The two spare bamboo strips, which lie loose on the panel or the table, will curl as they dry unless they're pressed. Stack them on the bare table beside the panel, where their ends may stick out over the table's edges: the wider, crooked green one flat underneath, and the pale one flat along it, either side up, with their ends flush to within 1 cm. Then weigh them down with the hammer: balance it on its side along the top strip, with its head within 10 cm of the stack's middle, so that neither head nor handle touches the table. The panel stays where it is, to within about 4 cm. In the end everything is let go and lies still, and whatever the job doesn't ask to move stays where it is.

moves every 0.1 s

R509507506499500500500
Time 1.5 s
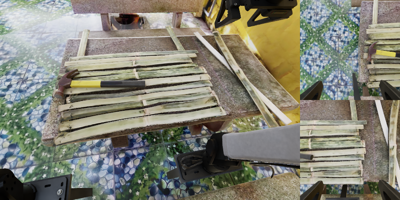C557 R556542341493589544598499518092 L404542313490588547598501520092

R517514511498500500500
R525522518497499500500
R527525523497498500500
R526525526498496501500
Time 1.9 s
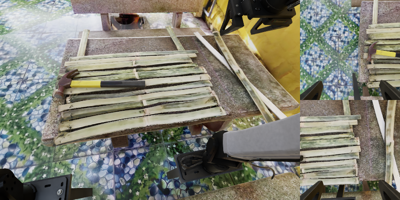C557 R565550344496592539599499515092 L404542313490588547598501520092

R515516520501495501500
R515515520501495501500
R517516521501495502500
R525522525500497502500
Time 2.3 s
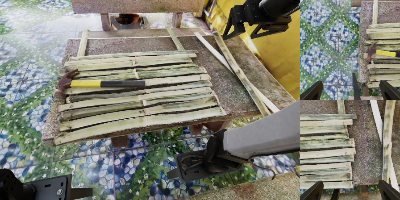C557 R572556350495593536599499516092 L404542313490588547598501520092

R518518520500497502500
R517517520500496502494
R518517521500496501494
R525522525500497502500
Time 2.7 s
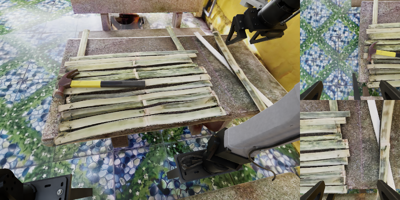C557 R579563354495595532599500516087 L404542313490588547598501520092

R519515521501497501500
R519512522502496501500
R521510524502496501500
R528514527502497501500
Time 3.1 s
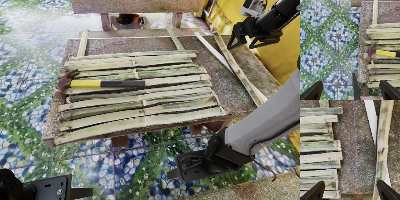C557 R586571359495596529599500517087 L404542313490588547598501520092

R521510523502498501500
R520511522502497501500
R521510524502497500500
R528514528501497500500
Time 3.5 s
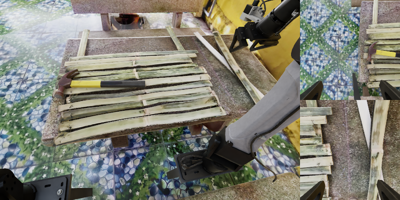C557 R593577365495596526599501517087 L404542313490588547598501520092

R522512521
R522514520501498501494
R523514520500498501494
R529517525500498500500
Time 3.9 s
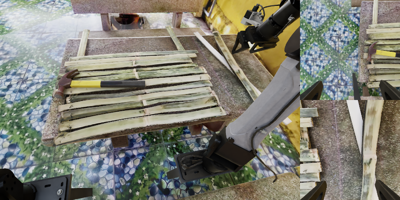C557 R601583371495597525599501517082 L404542313490588547598501520092

R522514518
R518518515498498501500
R517517515
R519518517499498500500
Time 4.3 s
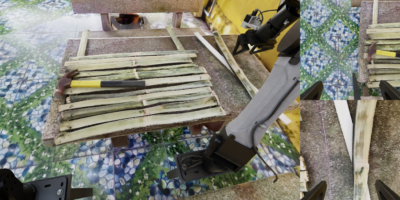C557 R607589376495597524598501518082 L404542313490588547598501520092

R516520511
R512519508
R508515507
R507512508
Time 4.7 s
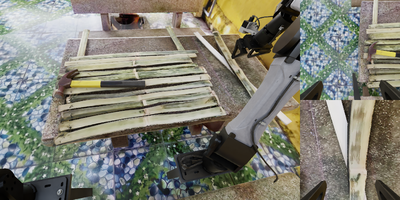C557 R610595378494597522598502518082 L404542313490588547598501520092

R506512507
R505513506
R505513505
R504515504
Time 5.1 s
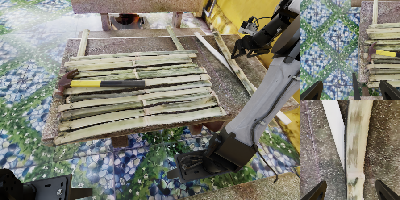C557 R611596380495597523598501518082 L404542313490588547598501520092

R503517504
R503515503
R502512501
R501510500
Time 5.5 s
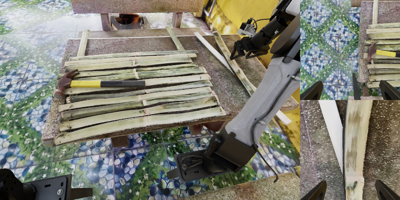C557 R612598381495597523598500518082 L404542313490588547598501520092

R501508500
R501508499
R501508499
R501508499
R501508499
R501508499
R501508499
R501507499
R501504500
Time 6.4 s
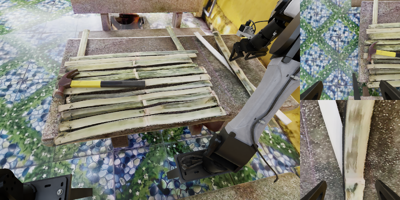C557 R612600381494597522598501519082 L404542313490588547598501520092

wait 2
R500497501
R500497501
R500497501
R500498501
R500498501
R500497501
R500498501
R500498501
R500497501
R500497501
R500497501
R500497501
R500500503500501500500
R501502505
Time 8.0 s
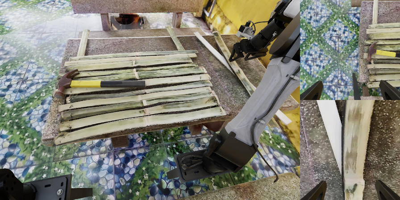C557 R612601381495597522598501519082 L404542313490588547598501520092

R501504506
R500507506
R499507506
R498506506
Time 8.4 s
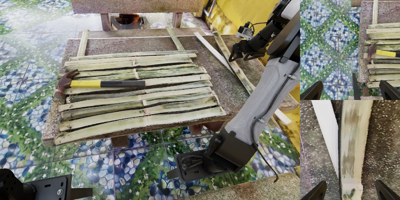C557 R613603383494597522598501519082 L404542313490588547598501520092

R498506505
R498507504
R498506504
R499508505
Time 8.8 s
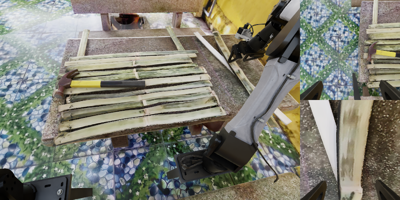C557 R613604383494597522598502519082 L404542313490588547598501520092

R498510505
R498511504
R497512504
R497512503
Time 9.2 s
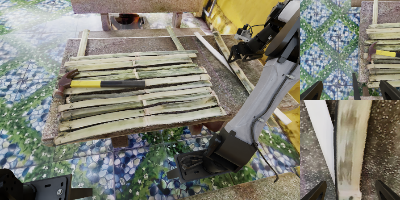C557 R614606384495597523598501519082 L404542313490588547598501520092

R496513502
R495515502
R494517501
R494517500498502502500
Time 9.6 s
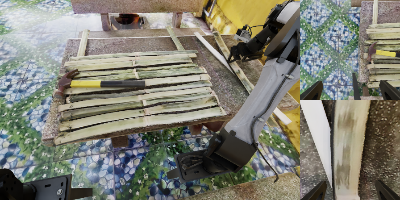C557 R615607385495597523598500519082 L404542313490588547598501520092

R493518500498502502500
R493518501498502501500
R492516501
R492517501
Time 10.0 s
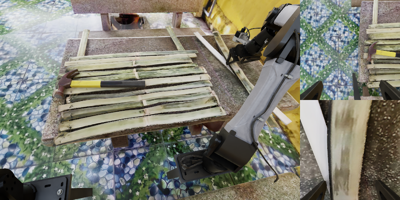C557 R615610385495597523598500519082 L404542313490588547598501520092

R492517501
R492517501
R492517501498502502500
R491519501498502501500
R491519502498502501500
R500500500500500500500
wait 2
R497501501
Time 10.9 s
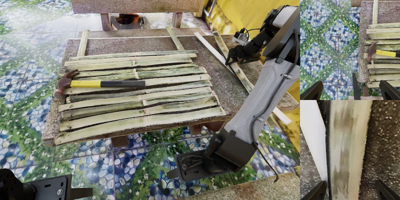C557 R615611386495597523598500519082 L404542313490588547598501520092

R494500501499500500487
R492500500499501501487
R491500499498501501494
R490500498
